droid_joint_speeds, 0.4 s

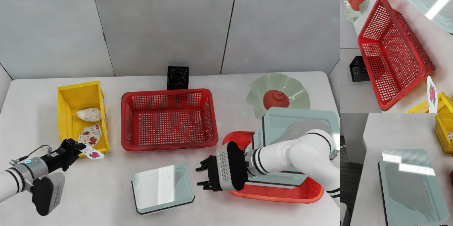R joints 17 96 -105 -109 -113 -79 119, 272 -77 154, 11 57 -81, 98 7 18, 29. L joints 16 -94 87 108 103 55 -45, 347 248 176, 64 -45 -62, -53 32 -78, 0. Camera -3 3 967, 50 0 -87, 0 -100 -1

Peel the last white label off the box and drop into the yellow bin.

[-0.12, -0.03, -0.06, 0.04, -0.04, 0.08, -0.27, 0.43, -0.44, -0.22, 0.03, 0.19, 1.35, 0.49, -1.71, 1.00]
